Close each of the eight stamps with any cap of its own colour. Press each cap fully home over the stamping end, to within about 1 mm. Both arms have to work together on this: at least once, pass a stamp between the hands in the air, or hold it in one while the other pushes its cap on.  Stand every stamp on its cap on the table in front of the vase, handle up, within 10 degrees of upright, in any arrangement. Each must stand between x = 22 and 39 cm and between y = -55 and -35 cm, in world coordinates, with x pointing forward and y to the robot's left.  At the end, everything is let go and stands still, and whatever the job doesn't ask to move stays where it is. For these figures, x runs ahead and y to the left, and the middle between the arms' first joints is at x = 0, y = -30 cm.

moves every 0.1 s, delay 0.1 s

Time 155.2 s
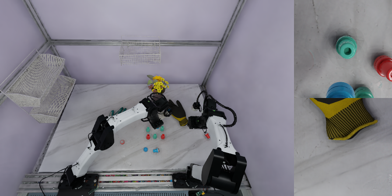C551 R575689354496596527599501511050 L517697356521597509546498411017

R574529486458469482500 L489508509500495505490
R562526483463471489500 L492506510501495503490
R542519480473479495500 L493506510501495503490
R528513481480486497500 L494506511501495502490
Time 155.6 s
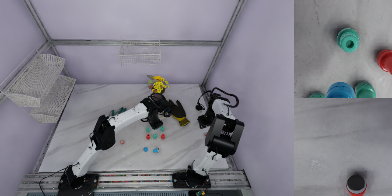C551 R596700355509599494592494538050 L515698356519598508547498412017

R514507483487492499500 L495506509500496502490
R508502486490496500500 L497505506500497501490
R505500488493499500500 L497503505
R504500489493501501500 L497500504
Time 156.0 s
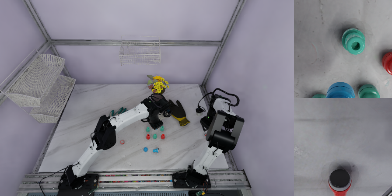C551 R599701354511599489589495546050 L515699356517598509549499413017

R503501489494502501500 L498500503
R503501489494502501500
R502501490495502501500
R501500493496501501500
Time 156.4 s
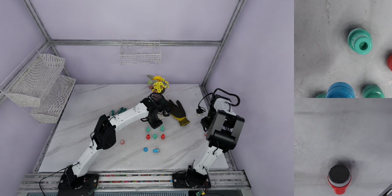C551 R600702352510598485589497545050 L514699357517598509550500413017

R500500497
hold
hold
hold
